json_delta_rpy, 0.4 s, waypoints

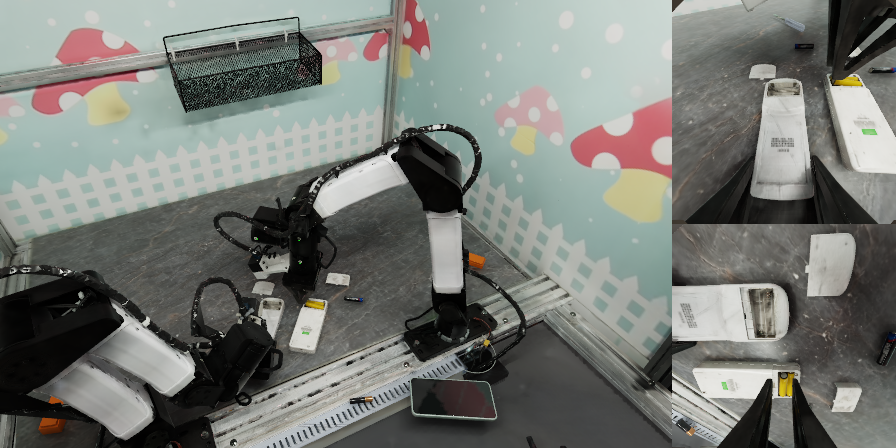R 197 -45 48, 4 6 -100, 81 -58 0, 19. L 141 77 13, 69 -46 -56, -57 -82 -1, 52. Camera -416 156 759, 71 -33 -63, -43 -90 -1

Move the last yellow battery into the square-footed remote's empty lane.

{"right": {"position": {"x": -4.5, "y": -7.4, "z": -8.5}, "rotation": {"roll": -4.2, "pitch": 3.0, "yaw": 0.4}, "grip": 0.19}, "left": {"position": {"x": 0.0, "y": -0.1, "z": 0.1}, "rotation": {"roll": -0.1, "pitch": 0.0, "yaw": 0.1}, "grip": 0.13}}
